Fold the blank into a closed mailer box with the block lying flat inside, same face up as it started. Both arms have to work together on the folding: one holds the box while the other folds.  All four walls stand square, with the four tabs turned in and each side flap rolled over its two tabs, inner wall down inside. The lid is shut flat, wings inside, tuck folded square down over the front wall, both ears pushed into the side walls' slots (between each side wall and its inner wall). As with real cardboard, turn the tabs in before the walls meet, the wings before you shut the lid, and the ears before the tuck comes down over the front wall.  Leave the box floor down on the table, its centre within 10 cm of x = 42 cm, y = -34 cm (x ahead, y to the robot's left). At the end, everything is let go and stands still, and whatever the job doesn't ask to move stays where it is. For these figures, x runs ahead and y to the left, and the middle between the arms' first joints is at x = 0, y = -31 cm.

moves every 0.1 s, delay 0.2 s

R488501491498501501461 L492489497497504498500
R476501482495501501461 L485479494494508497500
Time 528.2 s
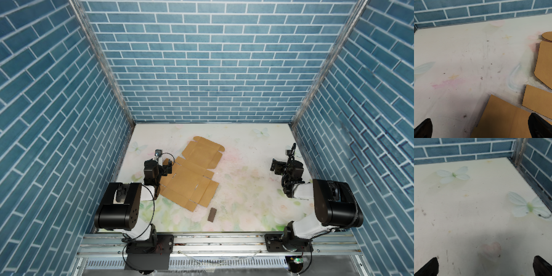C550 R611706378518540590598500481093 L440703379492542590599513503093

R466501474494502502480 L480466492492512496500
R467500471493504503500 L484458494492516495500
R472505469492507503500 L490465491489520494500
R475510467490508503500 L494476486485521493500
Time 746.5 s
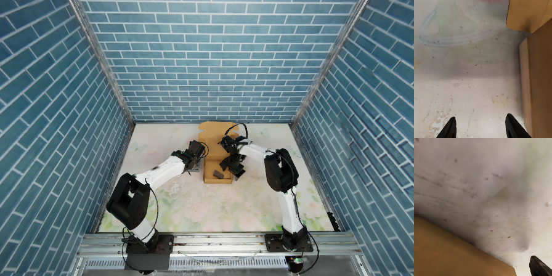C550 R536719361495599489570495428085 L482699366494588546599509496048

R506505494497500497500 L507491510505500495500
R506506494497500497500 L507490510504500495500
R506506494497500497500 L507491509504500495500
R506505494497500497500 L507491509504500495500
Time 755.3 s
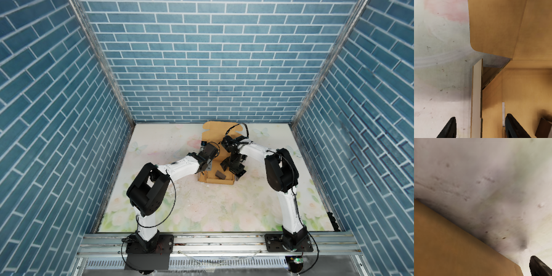C550 R537719360496599488569494428085 L497701372497585553600507494047

R503506496498499497500 L497474491498504499500
R503506496498499497500 L497481497
R503506496498499497500 L497483500
R503506496498499497500 L498482502
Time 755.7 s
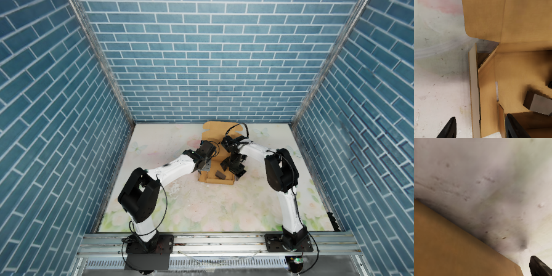C550 R537719360496599488569494428085 L497698368501588548599505489047

R503506496498499498500 L498481503504500499500
R503506496498499497500 L498482504504499499500
R503506496498499497500 L498483503504499499500
R503506496498499497500 L498484503503499499500
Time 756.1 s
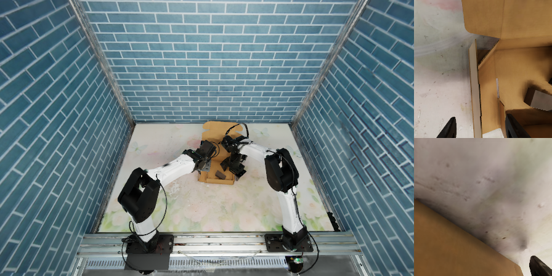C550 R537719360496599488569494428085 L497698368501588547599505489047

R503506496498499498500 L498484503503499499500
R503506496498499497500 L498484504504499499500
R503506496498499497500 L499484504504499499500
R503506496498499498500 L499484504504499499500
R503506496498499498500 L499484504504499499500
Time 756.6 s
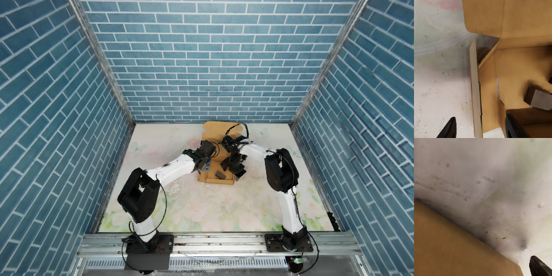C550 R537719360496599488569494428085 L497698368500588547599506489047

R503506496498499497500 L499484504504499499500
R503506496498499497500 L499484504504499499500
R503506496498499498500 L499485504504499499500
R503506496498499498500 L498489503
R503506496498499497500 L497495502
R503506496498499497500 L497500501
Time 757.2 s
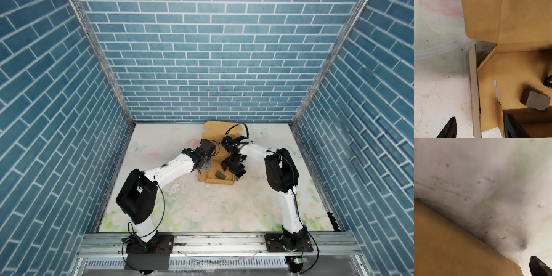C550 R537719360496599488569494428085 L497694368502587550599504489047

R503506496498499497500 L497500501
R503506496498499497500 L497500501
R503506496498499498500 L497501501
R503506496498499497500 L497500501
R503506496498499497500 L497500501
R503506496498499498500 L493512503500498501500
R503506496498499498500 L488523504500497502500
R503506496498499497500 L487531504500497502500
R503506496498499497500 L489537502500498502500
R503506496498499498500 L491533502
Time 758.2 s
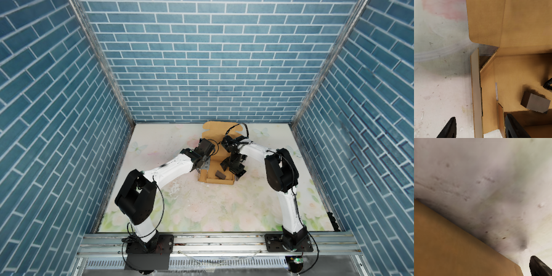C550 R537719360496599488569494428085 L495697369501587550600504491047

R503506496498499498500 L491529503
R503506496498499497500 L484523504
R502506496498499497500 L480518504
R503506496498499497500 L477515502
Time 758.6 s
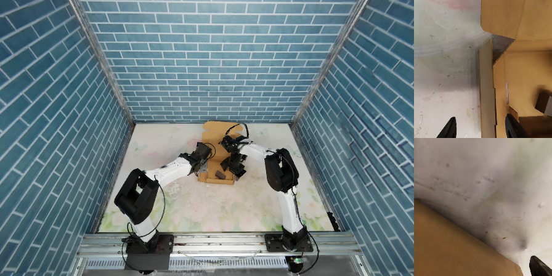C550 R537719360496599488569494428085 L492703370501586551600504492047

R503506496498499498500 L479511500
R503506496498499497500 L480508499
R503506496498499497500 L481507499
R503506496498499497500 L489507499
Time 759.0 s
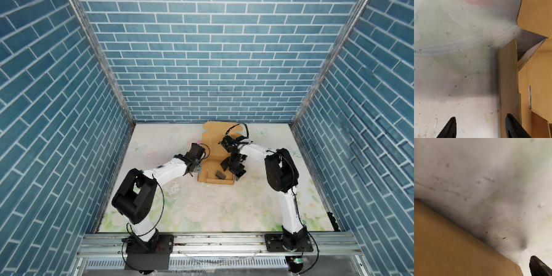C550 R537719360496599488569494428085 L484705371498587550600506494047

R503506496498499497500 L495507498
R503506496498499498500 L501507497
R503506496498499498500 L501508497
R503506496498499497500 L502498496
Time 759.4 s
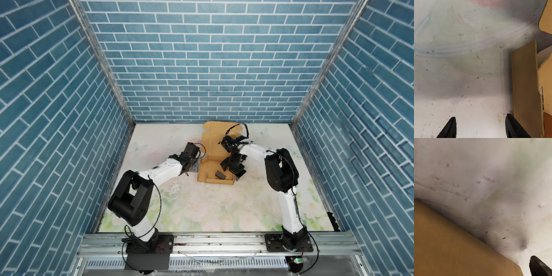C550 R537719360496599488569494428085 L481705372499586551600505493047

R503506496498499497500 L502489496
R503506496498499497500 L502481495
R503506496498499497500 L503474497
R503506496498499498500 L503481497
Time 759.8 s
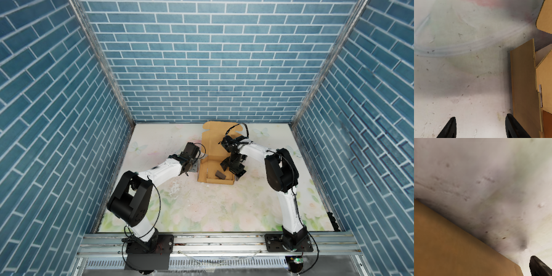C550 R537719360496599488569494428085 L481702371499586551600505493047

R503506496498499498500 L501493496
R503506496498499497500 L500504494497500501500
R503506496498499497500 L500506495497500501500
R503506496498499497500 L501505496
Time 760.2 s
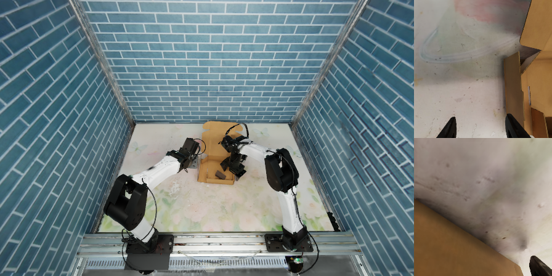C550 R537719360496599488569494428085 L481696372500586552600505493047

R503506496498499497500 L502505497
R503506496498499497500 L502504498
R503506496 L502504498
R503506496498499498500 L502504498
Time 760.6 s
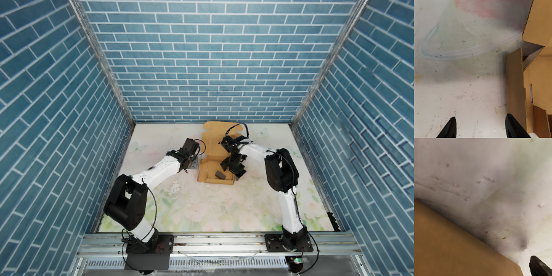C550 R537719360496599488569494428085 L481697371500586551600505492047

R503506496498499497500 L502504498
R503506496498499497500 L502504498
R503506496498499497500 L502504498
R503506496498499497500 L502504499
R504506496498500497500 L502504499
R503506496 L501504499
R504506496498499497500 L501504499
R503506496498499498500 L501504499
R503506496498499498500 L501504499
R503506496498499497500 L501504499
R503506496498499497500 L501503499
R503506496498499498500 L500503499
R503506496498499498500 L500503499
R503506496498499497500 L500503500
R503506496498499497500 L500504500
R503506496498499497500 L500503500
R503506496498499497500 L514501499
R503506496498499498500 L529499498
R503506496498499498500 L528499499
R503506496498499497500 L523504500499499501500
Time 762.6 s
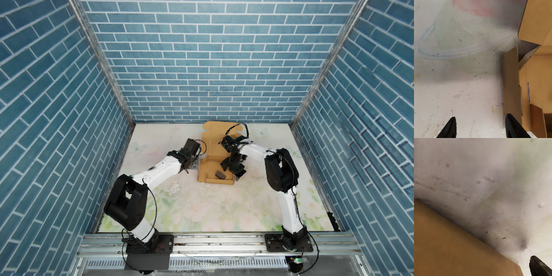C550 R537719360496599488569494428085 L488696370502586551599504490047

R503506496498499497500 L515509500499498502500
R503506496498499498500 L509517501499497502500
R503506496498499497500 L506522502500498502500
R503506496498499497500 L502517503
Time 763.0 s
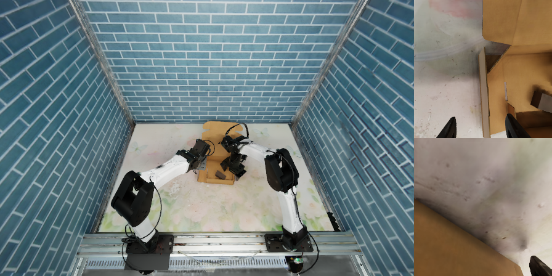C550 R537719360496599488569494428085 L493697369502587550599504490047

R503506496498499497500 L498519504
R504506496498499498500 L497520503
R503506496498499498500 L497522502
R503506496498499497500 L496519501
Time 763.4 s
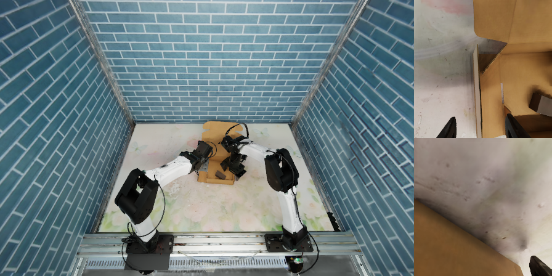C550 R537719360496599488569494428085 L495700370502586550599503490047

R502506496498499497500 L496517501
R503506496498499497500 L497516502
R503506496498499498500 L497518502
R503506496498499498500 L496520501
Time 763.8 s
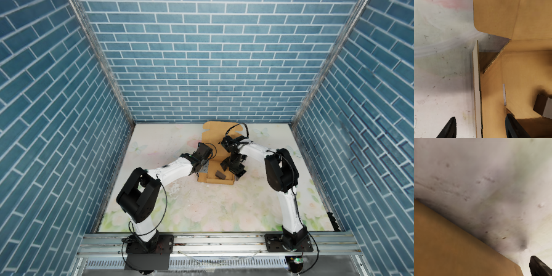C550 R537719360496599488569494428085 L495703370502586550599503490047

R503506496498499497500 L496519500
R503506496498499497500 L495516500
R503506496498499497500 L496512501
R503506496498499498500 L496510501
